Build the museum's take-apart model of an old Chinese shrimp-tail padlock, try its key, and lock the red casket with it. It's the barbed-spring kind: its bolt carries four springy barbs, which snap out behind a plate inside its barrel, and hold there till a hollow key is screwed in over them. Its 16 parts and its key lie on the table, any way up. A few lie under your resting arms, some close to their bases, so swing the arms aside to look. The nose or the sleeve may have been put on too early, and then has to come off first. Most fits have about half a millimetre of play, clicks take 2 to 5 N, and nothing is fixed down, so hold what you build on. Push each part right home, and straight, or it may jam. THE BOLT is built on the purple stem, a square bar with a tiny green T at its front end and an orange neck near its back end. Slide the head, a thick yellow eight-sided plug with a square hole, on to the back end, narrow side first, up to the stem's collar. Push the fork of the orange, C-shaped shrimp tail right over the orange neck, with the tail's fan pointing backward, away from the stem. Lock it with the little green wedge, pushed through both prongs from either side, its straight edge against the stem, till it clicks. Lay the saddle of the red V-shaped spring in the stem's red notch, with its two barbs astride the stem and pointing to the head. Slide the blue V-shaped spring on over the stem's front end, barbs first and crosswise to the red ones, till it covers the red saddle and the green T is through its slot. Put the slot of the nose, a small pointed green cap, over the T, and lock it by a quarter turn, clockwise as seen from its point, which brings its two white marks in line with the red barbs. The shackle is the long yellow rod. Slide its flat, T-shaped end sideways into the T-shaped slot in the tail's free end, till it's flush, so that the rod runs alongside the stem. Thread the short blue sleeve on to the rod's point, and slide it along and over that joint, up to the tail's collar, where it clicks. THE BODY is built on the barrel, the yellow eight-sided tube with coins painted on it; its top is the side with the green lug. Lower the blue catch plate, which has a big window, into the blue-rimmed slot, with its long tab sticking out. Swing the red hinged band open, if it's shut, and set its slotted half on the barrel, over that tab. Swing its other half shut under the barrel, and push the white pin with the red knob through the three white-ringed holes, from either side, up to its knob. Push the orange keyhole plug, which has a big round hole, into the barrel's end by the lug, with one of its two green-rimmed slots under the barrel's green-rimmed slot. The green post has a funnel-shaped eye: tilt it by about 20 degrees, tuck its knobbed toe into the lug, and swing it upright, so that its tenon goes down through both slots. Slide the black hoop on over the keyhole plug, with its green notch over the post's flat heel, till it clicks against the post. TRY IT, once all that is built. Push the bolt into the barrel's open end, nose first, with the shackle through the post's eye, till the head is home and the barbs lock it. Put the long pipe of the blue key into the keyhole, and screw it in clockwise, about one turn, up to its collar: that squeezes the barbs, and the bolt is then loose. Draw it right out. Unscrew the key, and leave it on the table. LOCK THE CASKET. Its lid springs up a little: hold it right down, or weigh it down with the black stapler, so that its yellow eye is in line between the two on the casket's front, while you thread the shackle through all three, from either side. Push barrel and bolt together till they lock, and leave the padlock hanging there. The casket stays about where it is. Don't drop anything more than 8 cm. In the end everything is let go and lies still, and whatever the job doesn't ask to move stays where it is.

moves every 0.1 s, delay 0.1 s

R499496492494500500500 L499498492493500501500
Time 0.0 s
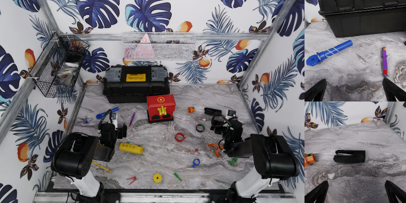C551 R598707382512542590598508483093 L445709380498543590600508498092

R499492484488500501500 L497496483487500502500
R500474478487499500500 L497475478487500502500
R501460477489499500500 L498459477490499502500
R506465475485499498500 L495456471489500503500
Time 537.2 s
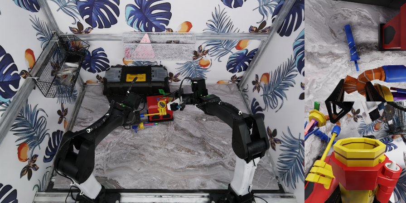C551 R514674394411537525481418554041 L470695375498590543599496511033

L509499501
L509499501
L509499501
L509499501
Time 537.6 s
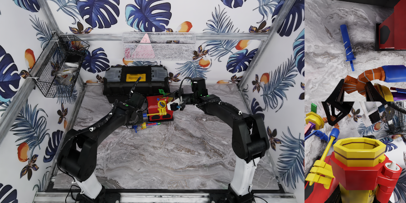C551 R514674394411537525481418554041 L474695375499590543599496511033

L509499501
L509499501
L509499501
L508499501
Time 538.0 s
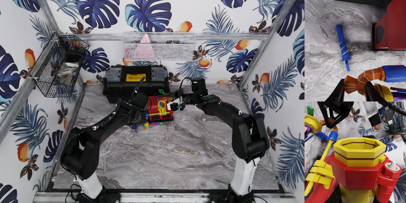C551 R514674394411537525481418554041 L477695375499590543599496511033

R500502500 L508499501
L508499501
L509499501
L509499501
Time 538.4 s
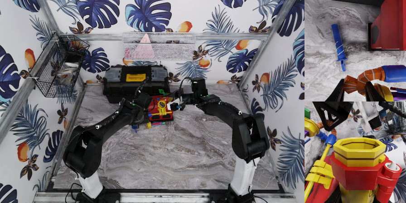C551 R514674394411537525481418554041 L481695376499590543599496511033

L509499501
L508499501
L505499501
L505499501
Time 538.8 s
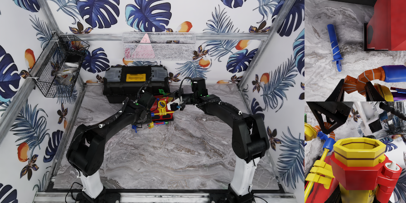C551 R514674394411537525481418554041 L484695376499590543599496511033

L506499501
L505499501
L504499501
L502499501
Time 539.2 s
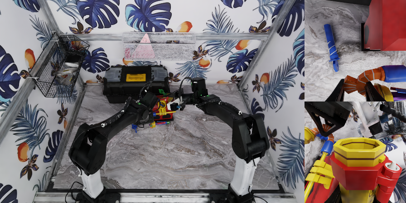C551 R514674394411537525481418554041 L486695376499590543599496511033

hold
hold
hold
hold
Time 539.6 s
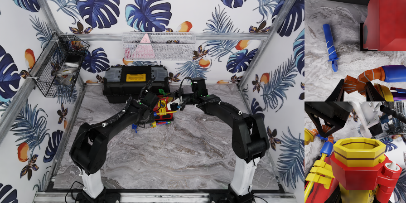C551 R514674394411537525481418554041 L487695377499590543599496512033

hold
R500502500
hold
hold
R503491497500500496490
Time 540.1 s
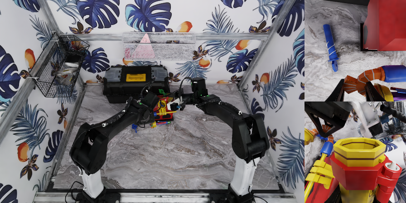C551 R514674394411537525481418554041 L487694377498590543599496512033

R506481495500499493490
R530472505510506485490
R553465516521512479490
R571468523523524477490
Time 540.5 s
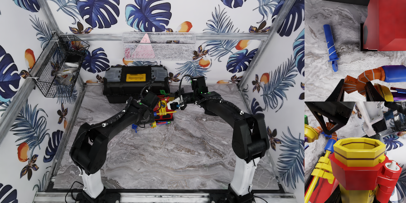C551 R517674394415546527475421556041 L487694377498590543599496512033

R584468529523535478490
R579464529524540483490
R570455529526542488490
R565444531530544494490
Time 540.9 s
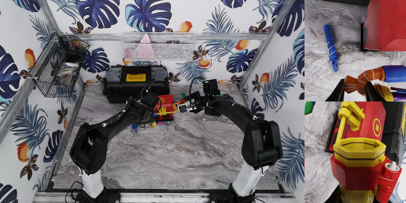C551 R544684396446568550473430566041 L487694377498590543599496512033

R565435533534547498490
R563426530542548503490
R561418527549549505490
R530437511548533505490
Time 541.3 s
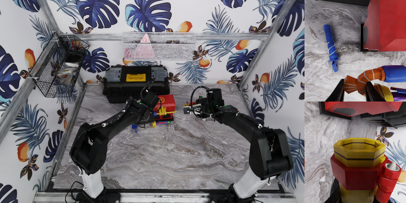C551 R563690396483568571492427568041 L487694377498590543599496512033

R500454498546518504490
R469465487541502504490
R452465486538492504490
R453458491535491505490
